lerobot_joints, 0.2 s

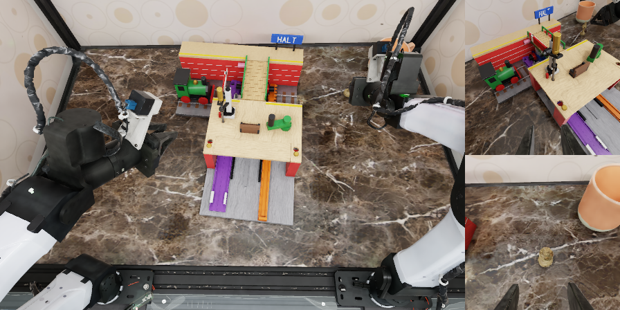R joints -1 105 62 3 1 -1, 492 -322 99, 75 -3 -66, -3 -100 1, 47. L joints -20 52 40 -18 14 10, 280 154 221, 69 -53 -49, -62 -79 -2, 26. Camera -3 5 702, 43 3 -90, 1 -100 -3
{"right_j1.pos": -0.9, "right_j2.pos": 105.0, "right_j3.pos": 61.9, "right_j4.pos": 3.5, "right_j5.pos": 0.5, "right_j6.pos": -0.7, "right_grip.pos": 51, "left_j1.pos": -20.5, "left_j2.pos": 51.6, "left_j3.pos": 39.6, "left_j4.pos": -17.7, "left_j5.pos": 14.3, "left_j6.pos": 9.9, "left_grip.pos": 28}

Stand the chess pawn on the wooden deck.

{"right_j1.pos": -1.5, "right_j2.pos": 106.4, "right_j3.pos": 61.5, "right_j4.pos": 6.8, "right_j5.pos": -0.5, "right_j6.pos": -1.2, "right_grip.pos": 51, "left_j1.pos": -20.5, "left_j2.pos": 51.6, "left_j3.pos": 39.6, "left_j4.pos": -17.7, "left_j5.pos": 14.3, "left_j6.pos": 9.9, "left_grip.pos": 29}
